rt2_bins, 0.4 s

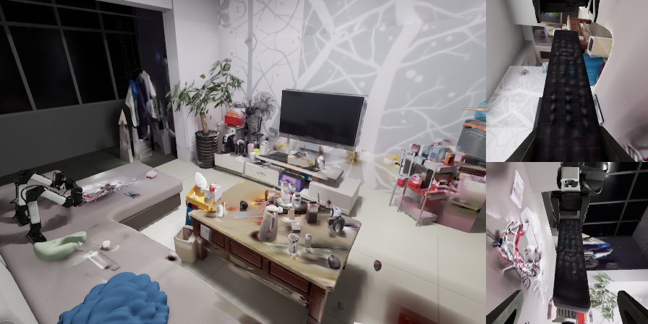R 381 -103 216, 33 94 -2, 8 0 100, 94. L 431 82 214, 35 -94 -5, -8 2 -100, 53. Camera -233 -2478 1366, 73 55 -40, 60 -80 0

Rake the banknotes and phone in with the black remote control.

0 128 128 128 128 128 128 0 128 128 128 128 128 128 219
